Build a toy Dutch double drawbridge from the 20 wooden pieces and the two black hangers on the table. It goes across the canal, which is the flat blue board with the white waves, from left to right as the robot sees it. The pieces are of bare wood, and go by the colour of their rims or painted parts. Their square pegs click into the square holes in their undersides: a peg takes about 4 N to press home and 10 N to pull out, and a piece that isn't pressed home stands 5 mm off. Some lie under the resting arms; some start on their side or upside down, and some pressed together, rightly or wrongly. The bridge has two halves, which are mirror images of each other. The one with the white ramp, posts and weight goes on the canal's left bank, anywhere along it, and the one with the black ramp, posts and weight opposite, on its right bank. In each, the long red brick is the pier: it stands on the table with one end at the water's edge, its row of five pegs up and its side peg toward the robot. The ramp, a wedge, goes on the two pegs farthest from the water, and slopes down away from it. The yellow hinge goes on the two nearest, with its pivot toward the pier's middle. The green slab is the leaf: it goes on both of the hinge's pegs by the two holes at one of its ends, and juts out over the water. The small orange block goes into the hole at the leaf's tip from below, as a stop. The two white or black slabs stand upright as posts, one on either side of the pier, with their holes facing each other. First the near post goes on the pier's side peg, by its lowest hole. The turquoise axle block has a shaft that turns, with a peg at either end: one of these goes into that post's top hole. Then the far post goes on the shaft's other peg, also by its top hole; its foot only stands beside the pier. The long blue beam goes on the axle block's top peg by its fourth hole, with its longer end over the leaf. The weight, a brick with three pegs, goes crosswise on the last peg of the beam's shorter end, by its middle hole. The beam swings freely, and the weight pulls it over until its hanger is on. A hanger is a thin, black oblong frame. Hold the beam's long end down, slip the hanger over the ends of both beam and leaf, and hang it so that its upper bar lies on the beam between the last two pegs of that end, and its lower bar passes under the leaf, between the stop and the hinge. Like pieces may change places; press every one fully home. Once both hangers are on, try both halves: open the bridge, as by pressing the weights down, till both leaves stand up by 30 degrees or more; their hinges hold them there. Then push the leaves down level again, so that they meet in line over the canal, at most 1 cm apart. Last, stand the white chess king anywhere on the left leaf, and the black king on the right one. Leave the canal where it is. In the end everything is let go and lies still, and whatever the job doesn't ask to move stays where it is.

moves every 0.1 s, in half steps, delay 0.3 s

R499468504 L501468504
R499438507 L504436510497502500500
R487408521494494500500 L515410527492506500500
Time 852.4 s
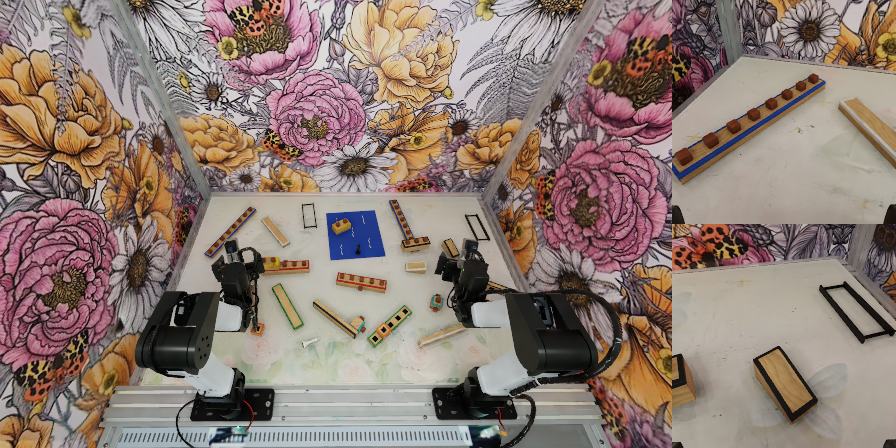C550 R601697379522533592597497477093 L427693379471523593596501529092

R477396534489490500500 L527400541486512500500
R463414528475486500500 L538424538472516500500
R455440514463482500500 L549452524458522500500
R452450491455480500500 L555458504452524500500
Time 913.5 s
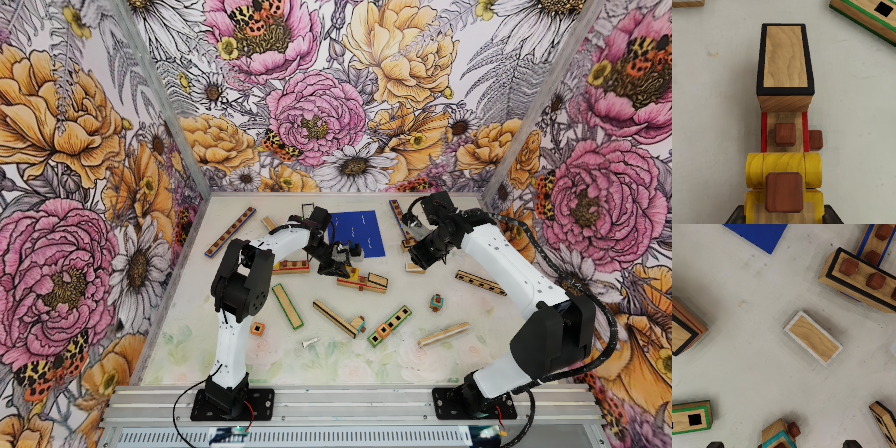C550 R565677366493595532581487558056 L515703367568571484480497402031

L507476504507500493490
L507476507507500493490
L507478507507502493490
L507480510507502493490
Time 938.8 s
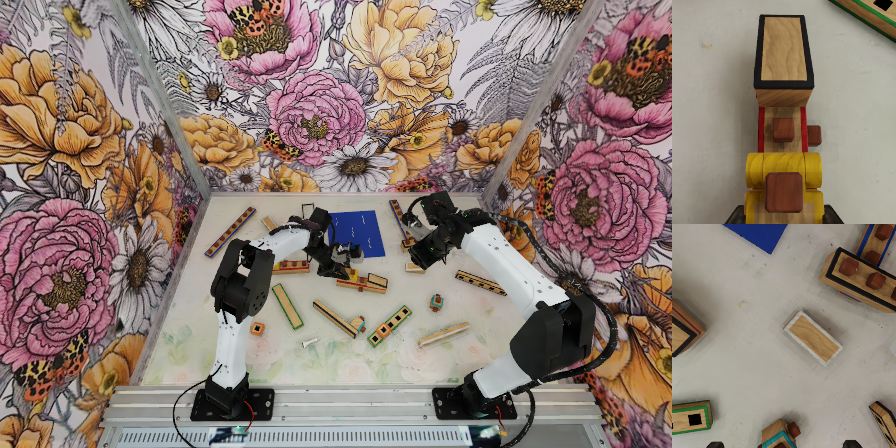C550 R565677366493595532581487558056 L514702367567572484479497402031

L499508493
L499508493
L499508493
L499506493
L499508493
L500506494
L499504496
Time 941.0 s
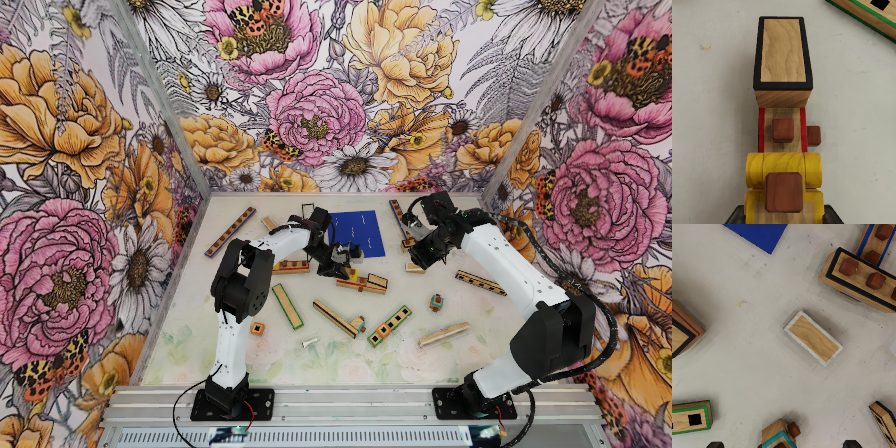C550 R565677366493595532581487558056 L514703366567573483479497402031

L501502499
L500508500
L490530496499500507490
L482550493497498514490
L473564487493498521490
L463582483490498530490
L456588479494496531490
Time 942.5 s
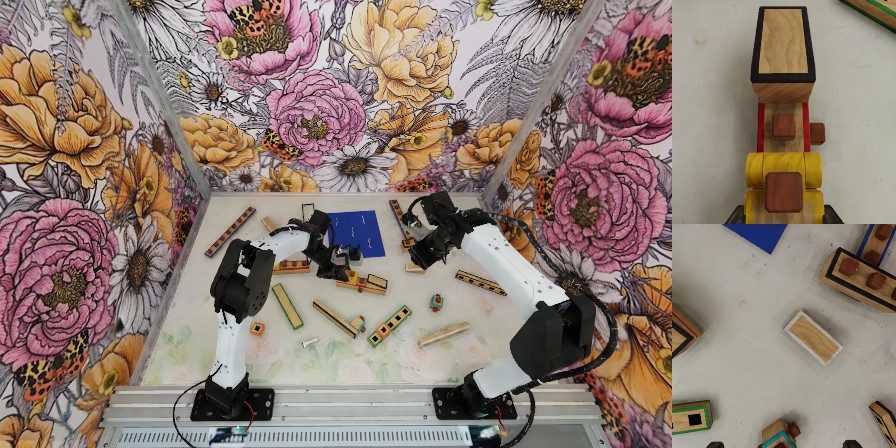C550 R565677366493595532581487558056 L514705366567572483479496402031

L456586473490498538490
L473562482490498530490
L484536493494498520490
L494514497497498511490
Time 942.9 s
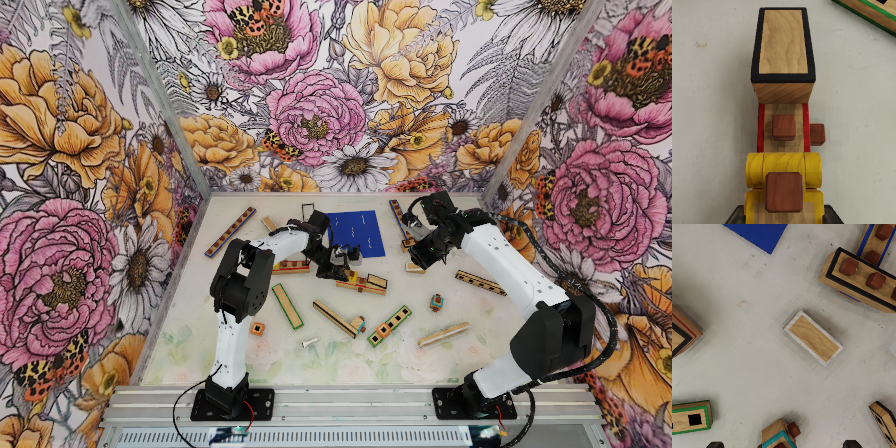C550 R565677366493595532581487558056 L514705366569571484479498402031

L503494503500500503490
L503494503
L501496504
L501496504
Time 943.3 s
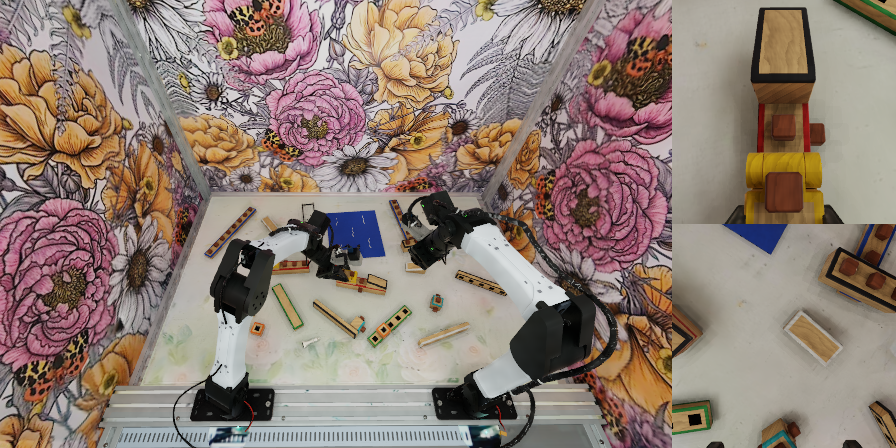C550 R565677366493595532581487558056 L514705366568571484479498402031

L501496504
L501496504
L501496504
L501496504
L501496504
L501496504
L503496506
L504496507
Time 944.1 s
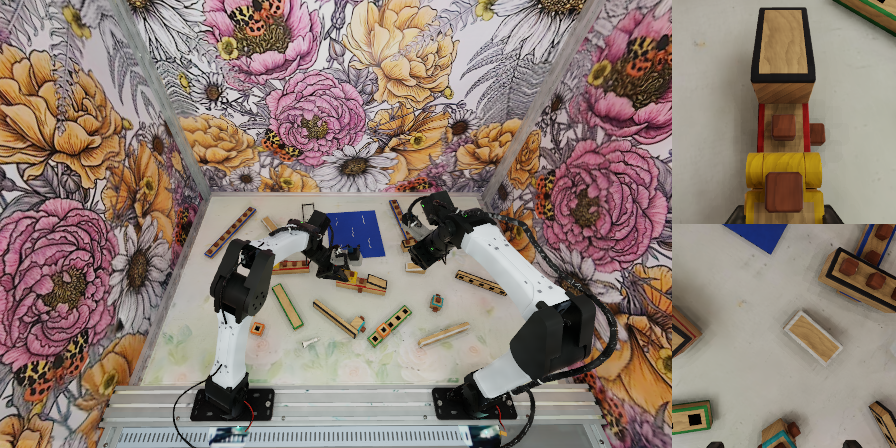C550 R565677366493595532581487558056 L514705365568571483479497402031

L504498507
L503502503
L501504501
hold
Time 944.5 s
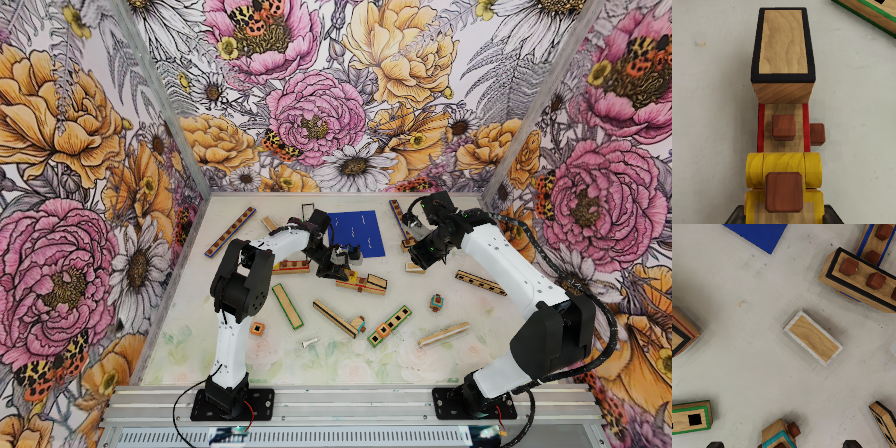C550 R565677366493595532581487558056 L514704366567572483478498402031

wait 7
L500500500500500500525
L499502499500500500525
L499502499500500500522
hold
hold
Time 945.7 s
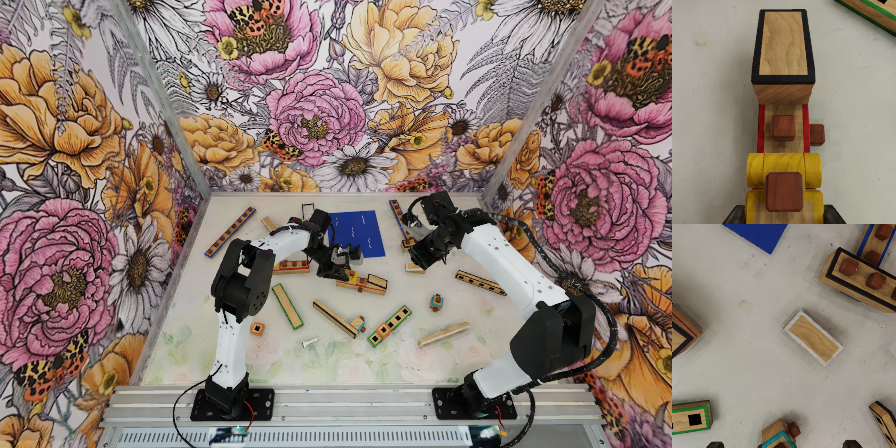C550 R565677366493595532581487558056 L514705366567572483479497402054

hold
R513506504497518503500 L479480504
R523510509493538507500 L459460510
R535518513489564508500 L442436513
R545524517486582511500 L429418514
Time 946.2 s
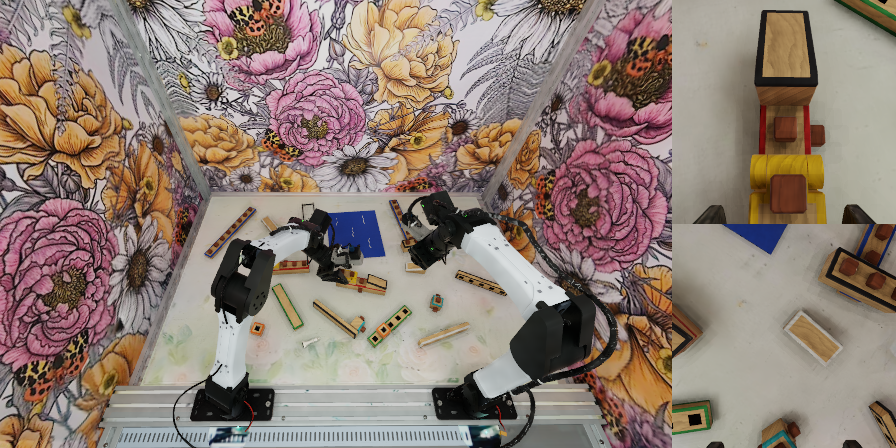C550 R565677366493595532581487557056 L514705366567572483479497402054

R551522517486592511500 L449430503
R552518516487596513500 L472446489501506499500
R554516514489600511500 L490460482501508496500
R554518511489600508500 L499466484501506496500
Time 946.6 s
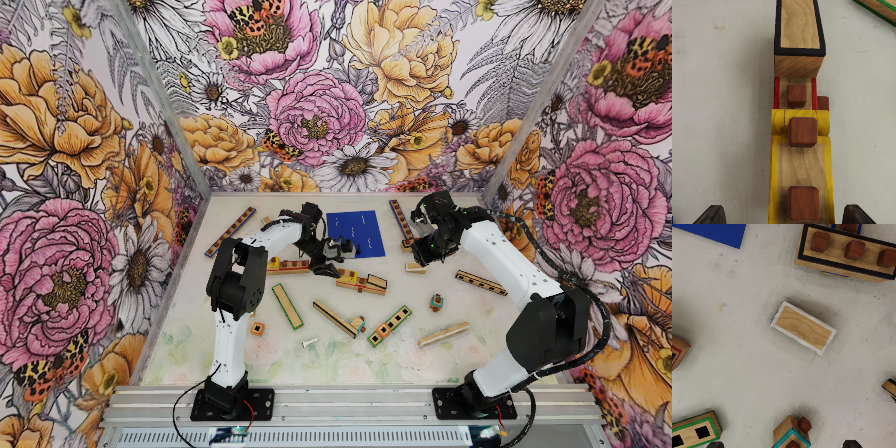C550 R570681368498596527596494529056 L505699370566573485481496402054

R557520509490602507490 L500468489504506496500
R557522506491602506490 L500466492504504496500
R558520504492602503491 L501466493504504496500
R558520504493602501500 L501466493504504496500
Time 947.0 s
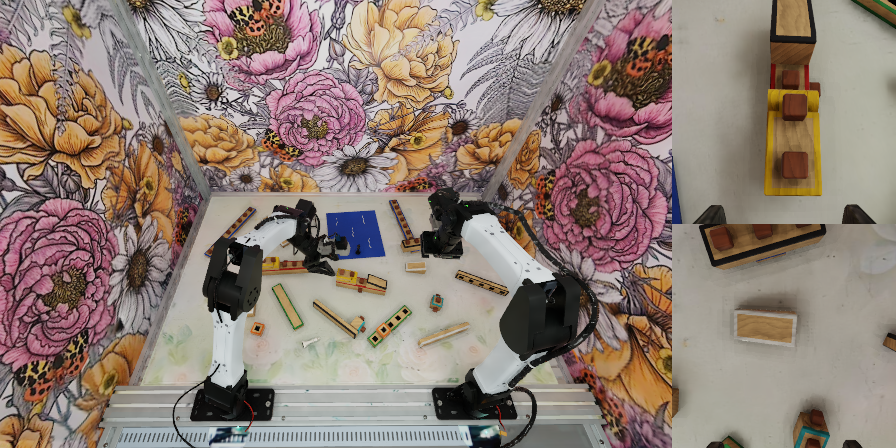C550 R577684370504598521598499482051 L504698369566573483480495402054

R558520502494602500500 L501466493506504494500
R561522499494604500500 L501468493506504494500
R561522496494604497500 L501468493504504496500
R561522496494604494500 L501468493504504496500
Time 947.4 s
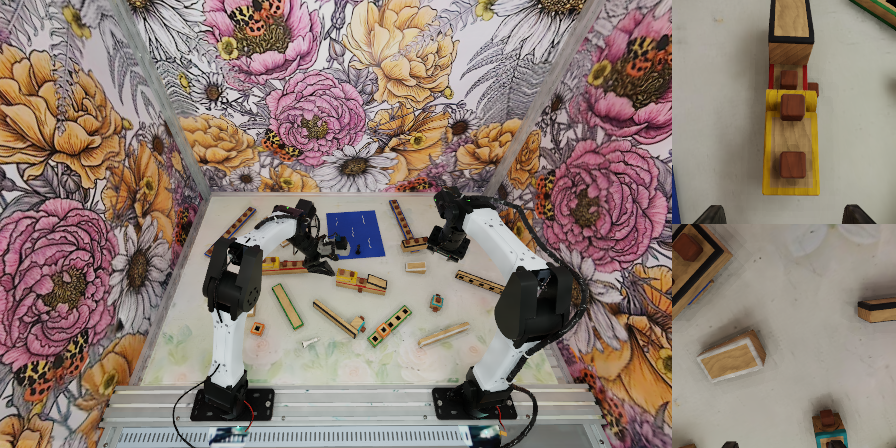C550 R585688373510598515579501438043 L504698369566574483480495402054

R561524493496602493500 L501468493504504496500
R562524489496602490500 L501468493506504494500
R564524485496602487500 L503470494506504494500
R564524485496602487500 L501470496506504494500
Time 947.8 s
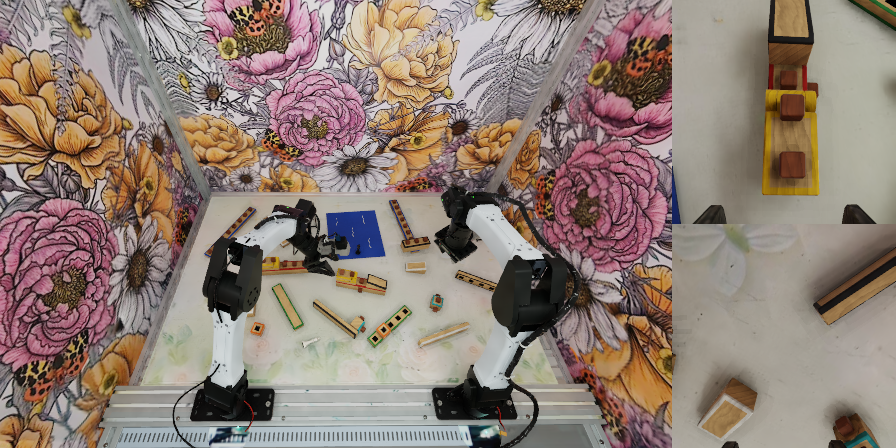C550 R593691374514599507540500408043 L504698369566574483480495402054

R562528480496600484500 L503474494504502496500
R562530478496598484500 L501474496504502496500
R554538475494578486500 L501474496504502496500
R545546475493558487500 L501474496504502496500
